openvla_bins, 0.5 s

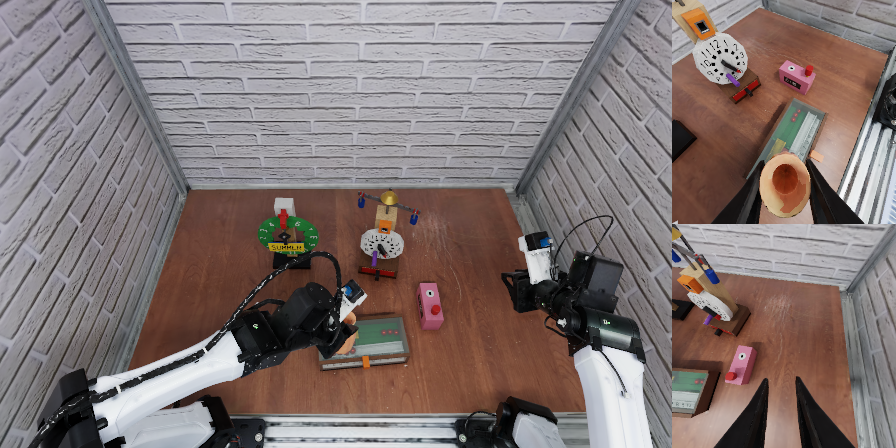R 374 111 746, -15 -21 97, 98 -16 12, 28. L 22 207 748, 60 9 79, 58 63 -51, 41. Camera 896, 0 -62 -79

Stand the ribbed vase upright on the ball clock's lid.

128 128 128 128 128 128 76 129 131 132 128 129 128 94
